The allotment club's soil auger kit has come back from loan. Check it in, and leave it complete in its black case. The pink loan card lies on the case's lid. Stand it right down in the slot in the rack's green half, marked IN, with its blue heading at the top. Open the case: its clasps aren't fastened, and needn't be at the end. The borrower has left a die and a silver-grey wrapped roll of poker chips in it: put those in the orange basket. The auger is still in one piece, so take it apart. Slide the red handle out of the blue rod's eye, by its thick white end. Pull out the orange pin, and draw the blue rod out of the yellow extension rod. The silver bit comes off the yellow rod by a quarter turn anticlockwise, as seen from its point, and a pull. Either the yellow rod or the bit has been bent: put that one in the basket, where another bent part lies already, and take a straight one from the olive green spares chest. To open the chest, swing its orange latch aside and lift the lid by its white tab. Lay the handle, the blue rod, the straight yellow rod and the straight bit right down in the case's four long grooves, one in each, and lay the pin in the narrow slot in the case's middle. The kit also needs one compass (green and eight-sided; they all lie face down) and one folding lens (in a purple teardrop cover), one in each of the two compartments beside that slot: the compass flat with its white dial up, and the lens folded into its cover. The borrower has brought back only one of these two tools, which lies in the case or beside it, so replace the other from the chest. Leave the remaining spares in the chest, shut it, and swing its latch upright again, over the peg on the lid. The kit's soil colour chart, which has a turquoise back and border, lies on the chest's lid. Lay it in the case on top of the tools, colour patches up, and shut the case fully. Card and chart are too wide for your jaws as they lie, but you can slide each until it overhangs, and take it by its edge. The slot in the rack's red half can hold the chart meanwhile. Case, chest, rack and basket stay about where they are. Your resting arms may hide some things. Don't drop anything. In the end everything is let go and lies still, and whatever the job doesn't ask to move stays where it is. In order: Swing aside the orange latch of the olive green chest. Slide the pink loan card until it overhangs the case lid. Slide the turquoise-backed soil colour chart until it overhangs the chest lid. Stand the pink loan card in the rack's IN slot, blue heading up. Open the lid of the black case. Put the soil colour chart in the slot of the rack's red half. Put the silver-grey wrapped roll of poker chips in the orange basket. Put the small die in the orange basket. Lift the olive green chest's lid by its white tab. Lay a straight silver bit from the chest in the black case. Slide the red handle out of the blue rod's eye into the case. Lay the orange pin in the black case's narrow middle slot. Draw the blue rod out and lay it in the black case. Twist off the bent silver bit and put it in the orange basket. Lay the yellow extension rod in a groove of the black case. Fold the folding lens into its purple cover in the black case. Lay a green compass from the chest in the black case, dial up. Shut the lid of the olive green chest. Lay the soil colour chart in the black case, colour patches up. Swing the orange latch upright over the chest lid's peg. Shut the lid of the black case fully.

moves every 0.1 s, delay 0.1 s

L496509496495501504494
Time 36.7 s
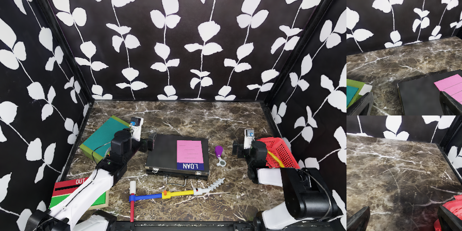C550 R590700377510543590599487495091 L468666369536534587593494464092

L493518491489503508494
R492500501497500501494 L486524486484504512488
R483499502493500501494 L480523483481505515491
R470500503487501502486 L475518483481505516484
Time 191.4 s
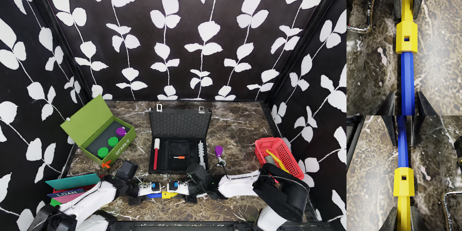C550 R499716316429570498496499600016 L472716315553585505506503400031

L499502498
L499502498
L499502498
L499502498
L500501498498500501468
L500501499499500501468
L500500500499499501485
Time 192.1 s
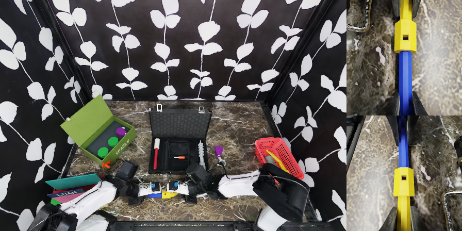C550 R499716316429570498496499600016 L472717314553585504506502400016

L500501499499499501485
L499501500499499501485
hold
hold
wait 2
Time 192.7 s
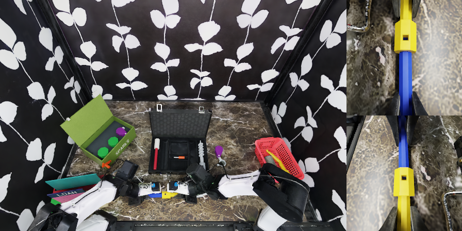C550 R499716316429570498496499600016 L472717314553585504506501400016

hold
L494500500
L490499499
L484499495500502501490
L479499492500504501490
L477499492501506501490
L477499492502507500490
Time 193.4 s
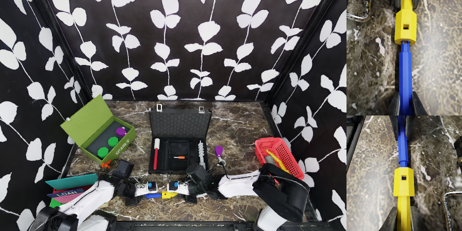C550 R499716316429570498496499600016 L467717314553585503508499400016

L480498494502506500490
L484496494502505500490
L491488494501505499490
L494481496501504499490
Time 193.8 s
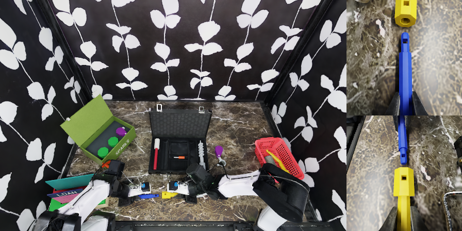C550 R499716316429570498496499600016 L460717312551586502508498400016

L499463502503502499490
L502450508505499498490
L508456519505491498490
L513470524502483498490
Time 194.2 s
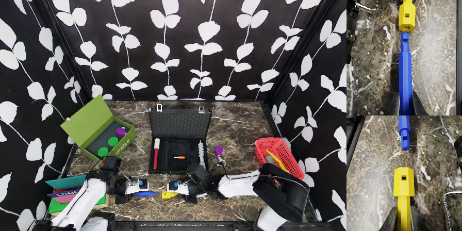C550 R499716316429570498496499600016 L460705316551586508511502401016

L517486527500477498490
L519491535501473498490
L519491545504470498490
L519490550506468497490
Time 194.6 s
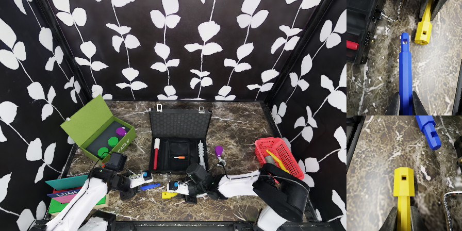C550 R499716316429570498496499600016 L464705319548587511528497404016

L520488553508468497490
L521485555509468496490
L521483557510468496490
L522481557511467496490
